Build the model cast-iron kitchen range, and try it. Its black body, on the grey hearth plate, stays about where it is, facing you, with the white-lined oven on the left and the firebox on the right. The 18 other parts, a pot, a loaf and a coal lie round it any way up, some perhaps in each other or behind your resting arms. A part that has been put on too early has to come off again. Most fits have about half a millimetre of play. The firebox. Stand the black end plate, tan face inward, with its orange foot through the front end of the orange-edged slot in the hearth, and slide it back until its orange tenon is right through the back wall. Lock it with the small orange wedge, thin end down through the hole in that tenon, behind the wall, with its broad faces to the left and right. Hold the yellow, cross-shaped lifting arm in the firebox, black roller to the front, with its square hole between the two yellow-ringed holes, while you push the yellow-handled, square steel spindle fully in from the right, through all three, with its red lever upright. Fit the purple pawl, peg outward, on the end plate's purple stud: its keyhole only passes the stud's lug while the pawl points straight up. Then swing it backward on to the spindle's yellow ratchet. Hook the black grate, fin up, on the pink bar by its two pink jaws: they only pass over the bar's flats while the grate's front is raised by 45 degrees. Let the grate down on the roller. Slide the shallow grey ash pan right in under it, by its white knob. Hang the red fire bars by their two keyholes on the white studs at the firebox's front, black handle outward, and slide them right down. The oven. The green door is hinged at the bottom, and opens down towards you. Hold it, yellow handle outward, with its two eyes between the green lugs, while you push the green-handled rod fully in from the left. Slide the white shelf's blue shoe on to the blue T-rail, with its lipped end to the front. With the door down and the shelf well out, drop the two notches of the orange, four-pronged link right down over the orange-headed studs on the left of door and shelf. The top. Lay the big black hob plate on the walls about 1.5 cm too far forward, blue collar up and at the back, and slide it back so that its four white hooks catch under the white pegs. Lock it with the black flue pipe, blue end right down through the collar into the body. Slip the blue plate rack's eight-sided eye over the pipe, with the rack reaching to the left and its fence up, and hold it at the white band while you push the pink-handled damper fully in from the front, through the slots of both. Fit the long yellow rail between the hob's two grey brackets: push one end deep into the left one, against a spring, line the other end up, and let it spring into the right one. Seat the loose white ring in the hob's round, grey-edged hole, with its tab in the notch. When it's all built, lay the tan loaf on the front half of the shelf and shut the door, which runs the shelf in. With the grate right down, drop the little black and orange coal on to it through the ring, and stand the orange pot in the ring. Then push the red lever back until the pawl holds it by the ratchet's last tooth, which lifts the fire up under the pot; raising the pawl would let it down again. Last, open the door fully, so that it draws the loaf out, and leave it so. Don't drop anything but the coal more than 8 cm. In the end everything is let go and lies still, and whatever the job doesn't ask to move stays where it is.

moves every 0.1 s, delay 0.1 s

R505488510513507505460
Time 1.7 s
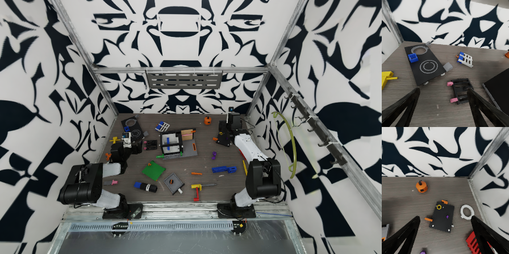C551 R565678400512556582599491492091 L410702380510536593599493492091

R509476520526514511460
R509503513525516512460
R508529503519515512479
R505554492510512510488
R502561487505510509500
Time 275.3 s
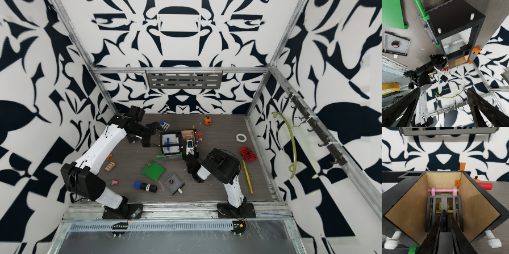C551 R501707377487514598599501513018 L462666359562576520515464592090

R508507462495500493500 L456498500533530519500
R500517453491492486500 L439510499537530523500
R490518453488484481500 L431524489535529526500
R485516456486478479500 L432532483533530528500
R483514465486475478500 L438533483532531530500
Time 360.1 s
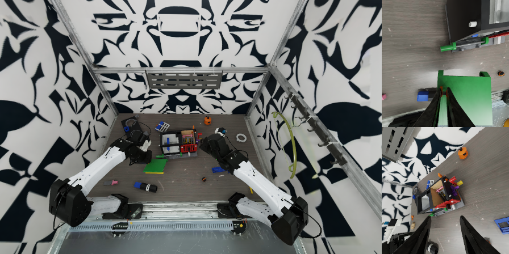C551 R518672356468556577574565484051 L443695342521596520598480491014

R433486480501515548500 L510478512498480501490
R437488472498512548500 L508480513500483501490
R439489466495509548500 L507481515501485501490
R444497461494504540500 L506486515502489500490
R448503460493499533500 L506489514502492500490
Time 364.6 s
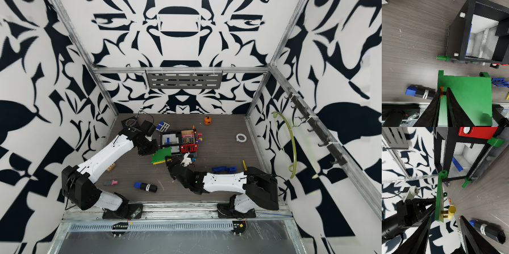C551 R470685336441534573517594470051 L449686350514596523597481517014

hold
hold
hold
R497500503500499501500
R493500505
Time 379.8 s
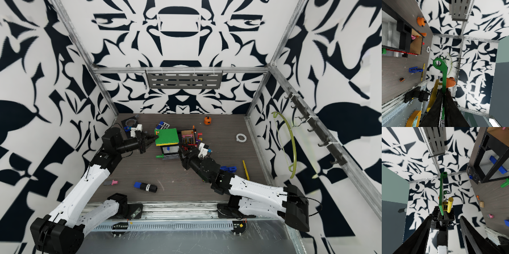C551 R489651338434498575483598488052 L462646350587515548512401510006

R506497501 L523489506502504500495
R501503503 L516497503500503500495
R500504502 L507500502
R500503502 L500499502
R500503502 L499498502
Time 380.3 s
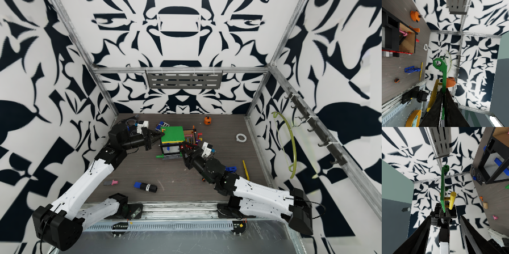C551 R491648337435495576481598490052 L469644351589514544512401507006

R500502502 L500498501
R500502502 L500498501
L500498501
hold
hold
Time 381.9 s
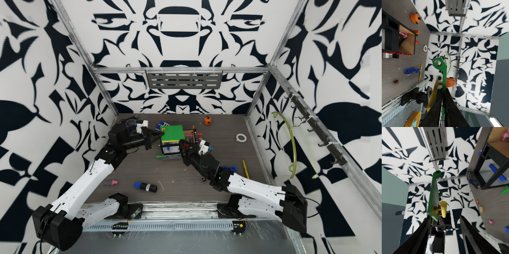C551 R488652343437500577487598489052 L469643352588514546512401507006

R493486506503498504500 L501499498
R495487504503498504500 L502500497
R497488503502498504500 L502500495499504500495
R498488502502499503500 L503501494499504500495
R498488502502499503500 L502501494499504500495
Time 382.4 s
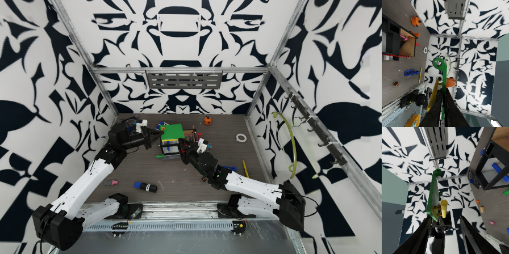C551 R487652345436499577486599489052 L468643353587514548512401507006

R498489501502499503500 L502502494499504500495
R498490501502499503500 L502502494499504500495
R499490502501500503500 L503502494499504500495
R500492502 L503502495499503500495
R501493502 L503503495499503500495
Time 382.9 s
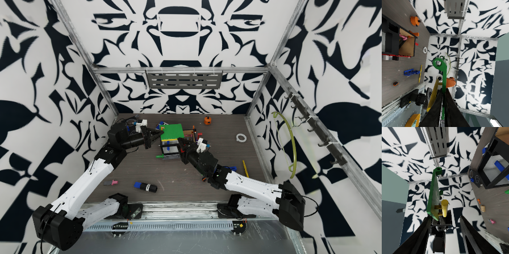C551 R486651344434499576486598490052 L468642353587513548512401506006

R501494501 L503504495499503500495
R501494501 L503504495499503500495
R502492501 L503504495499503500495
R502491502501501503500 L503504495499503500495
R502492501 L503505495498503500495
R502493501 L503506494498503501495
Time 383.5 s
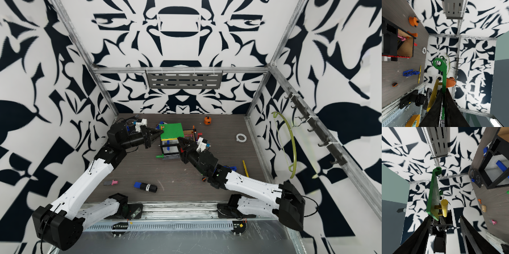C551 R486650345434498575485598490052 L468641354587512548511401505006

R502493501 L503506494498503501495
R502493501 L503506494498503501495
R502493501 L503507494497503501495
R502493501 L503506495497503501495
R502493501 L503506495497503501495
R502493501 L503507495498503501495
R502494501 L503507494497503501495
R502495501 L503508494497503501495
R499494503501500502500 L503508495497503501495
R495492506502500503500 L503508495497503501495
R494494508 L503508494497503501495
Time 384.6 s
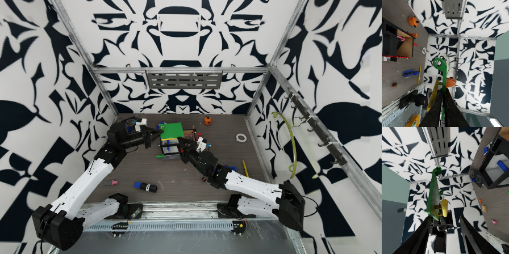C551 R486649345434498575485598490052 L468641354587512548511401505006

R493494508501500502500 L505508493497504501495
R494495507 L507508491497505501495
R494497506 L507507492498504501495
R494506503 L495505508500495501495
R493511502498499498500 L492504514501491501495
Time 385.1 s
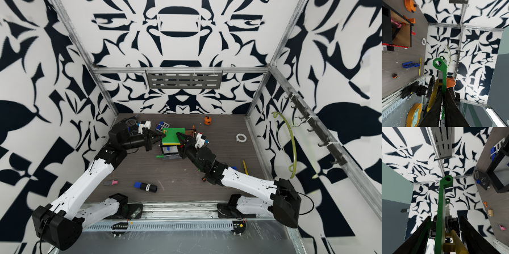C551 R484646349436494577482598493052 L471642348592513537511401507006

R494510499498498498500 L492504514501491501495
R495507497498498498500 L492503514501491501495
R497506495 L493501513502492501495
R497506495 L494499511502493501495
R497508495498498498500 L496499507502495500495
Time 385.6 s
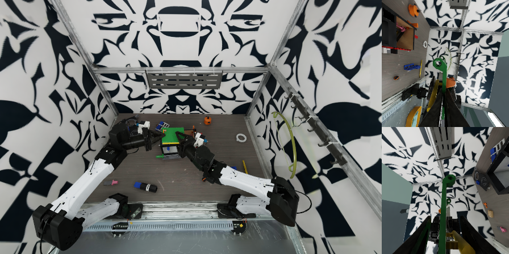C551 R483647351437494577482598493052 L470643350590514541512401508006

R497509495498498498500 L498499504
R498509496498498498500
R498509497498499498500 L500497500
R498508497498499498500 L500498499
R499508497 L501498498
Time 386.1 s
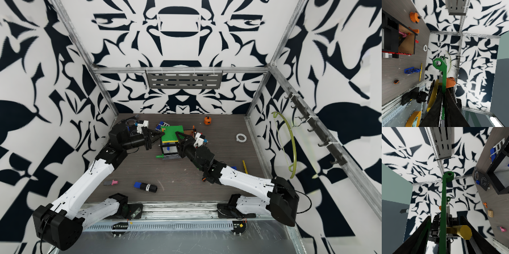C551 R483647351437494577482598492052 L469643352588514545512401507006

R499507498 L501498498
R500506498 L501498498
R500505499 L501498498
R500503499 L501499498
hold
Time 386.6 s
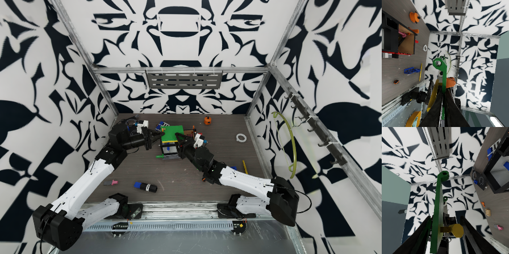C551 R483649350436497577484598491052 L469643352588513545512401506006

hold
hold
R501499500501500500460
R501499500501500500460
R500499500500500500466
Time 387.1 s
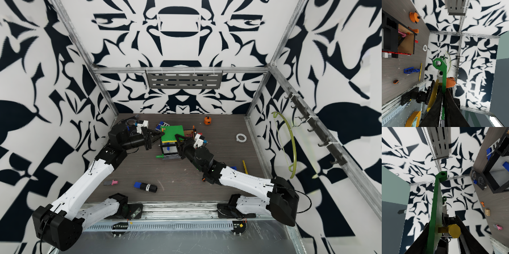C551 R483649350436497577484598491032 L469643352588513545512401507006

R500500500500500500472
R500500500500500500471
R500500500500500500471
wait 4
L500500500500501500514
L500500500500501500512
L500500500500501500510
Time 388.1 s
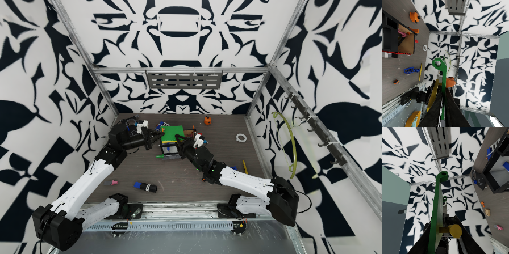C551 R483649350436497577484598490030 L469643352588513545511401506012

R500497500
R500497500
R500497500
R500497500
R500497500
R500497500
R500497500
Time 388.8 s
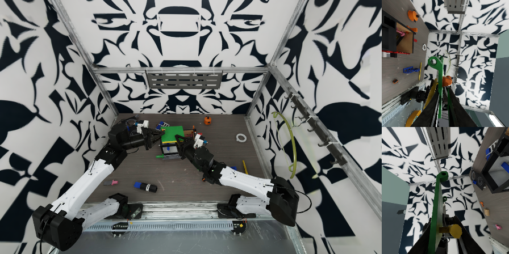C551 R483650350436498577484598490030 L469643351589512544511401506018

R500497500
R500497500
R500497500
R500497500 L499502502
R500497500 L499501502
R500497500
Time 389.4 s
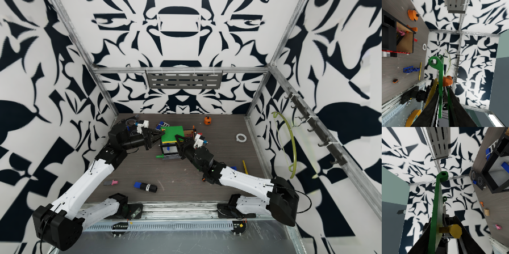C551 R483650350436498577484598490030 L470643351589513544511401506018

R500497500
R500497500
R500497500
R500497500
R500497500
R500497500
R500498500
R500498500
R500498500
R500498500
R500498500
R500498500
R501498500
R501498500
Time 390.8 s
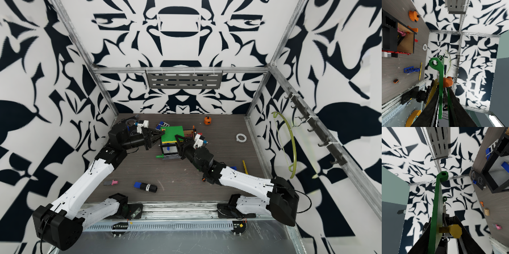C551 R483649350436497577484598490030 L469643352589513544512401506018

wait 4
L494505485496506501510
L488511470493512502510
L474493474498505498506
L465470481504498492500
R495501490505496490490 L465471476509492489500
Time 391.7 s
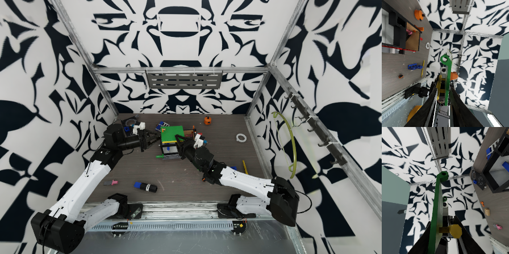C551 R483649350436497577484598490030 L463643349589515544512401509027

R490503479509491480490 L470483466510491487500
R487498475510490483490 L480502463509491488500
R486495477508491488490 L484512469508491489500
R490502487504494492490 L496517477504496493500
R494507495501497493490 L505521483500501495500
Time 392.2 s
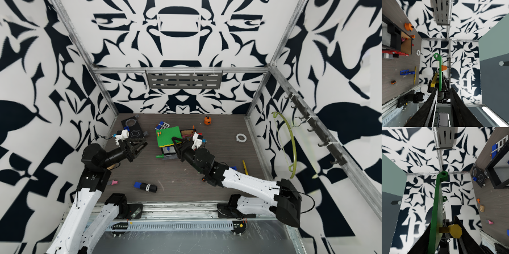C551 R480645343429497571494600499030 L451639336582496556500400494027

R497509499500499494490 L508517491498503497500
R498509499500499495490 L506512495498503498500
R498508499500499496490 L503506498
R498508499500499496490 L502504498
R498507499500499497490 L502505498
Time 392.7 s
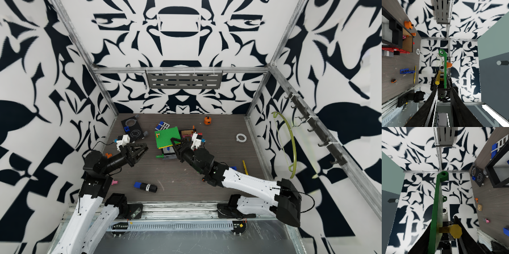C551 R479645342428498570497600499030 L452642334583495556498400494027

R498506499 L502505498
R499504500 L502504498
R499504500 L502502499
R499504500
R499503500
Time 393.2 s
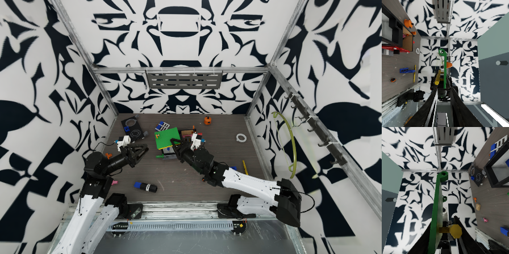C551 R479646342428499569499600500030 L453643333583494555496400495027

R499503501
R499503501
R500503501
R500502500
hold
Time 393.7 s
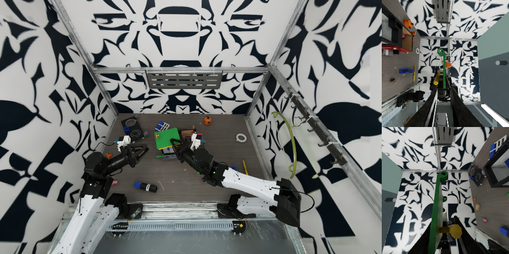C551 R479646342428500569499600500030 L453643333583494555496400495027

hold
L505500504
L508500507
L510500510499501501500
L505499511
L504496510
L504491507
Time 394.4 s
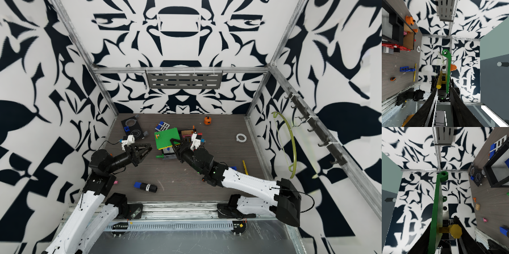C551 R479646342428500569499600500030 L456646335584497554496400499027

L506489506504499500500
L506488507503499500500
L505487508503499501500
L504486507504499501500
L501486504505499500500
